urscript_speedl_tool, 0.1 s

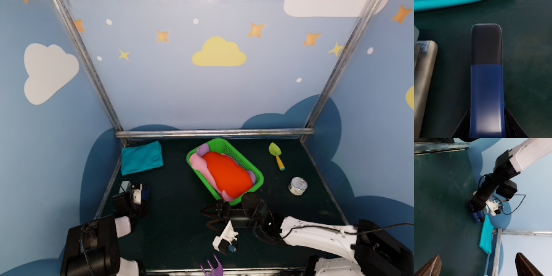R -5 665 249, -95 29 11, -26 -93 25, 77. L -319 828 386, -2 71 71, 100 0 3, 35. Camera 849, -1 71 70, 100 1 0

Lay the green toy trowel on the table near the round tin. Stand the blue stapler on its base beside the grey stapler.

speedl(in_tool([0.000, 0.000, 0.000, 0.00, 0.00, 0.00]), a=5) # right
rq_move(56) # right
speedl(in_tool([0.000, 0.000, 0.000, 0.00, 0.00, 0.00]), a=5) # left
rq_move(97) # left
